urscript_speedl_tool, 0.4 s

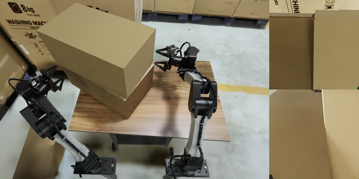R 112 650 647, -97 -1 26, -1 100 3, 94. L -437 669 556, 47 1 88, -1 -100 2, 94. Camera 891, -2 83 55, 100 2 0

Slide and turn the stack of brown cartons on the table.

speedl(in_tool([-0.003, 0.002, 0.028, -0.01, 0.01, 0.01]), a=5) # right
rq_move(0) # right
speedl(in_tool([-0.006, -0.001, 0.009, 0.00, -0.01, 0.00]), a=5) # left
rq_move(0) # left
